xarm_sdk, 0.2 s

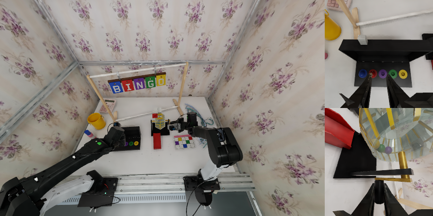R 382 -148 81, 49 72 -50, 68 5 73, 18. L 252 215 107, 59 6 -80, 8 -100 -2, 32. Camera -56 -60 791, 64 -2 -77, -2 -100 1
right.set_servo_cartesian([382.0, -148.3, 81.0, 124.1, -27.7, 128.4])
right.set_gripper_position(163)
left.set_servo_cartesian([252.3, 215.0, 106.7, -178.5, -36.6, 3.4])
left.set_gripper_position(295)

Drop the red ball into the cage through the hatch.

right.set_servo_cartesian([380.8, -148.4, 79.1, 124.8, -27.9, 127.9])
right.set_gripper_position(116)
left.set_servo_cartesian([242.7, 236.6, 79.7, -179.4, -33.3, 2.3])
left.set_gripper_position(286)
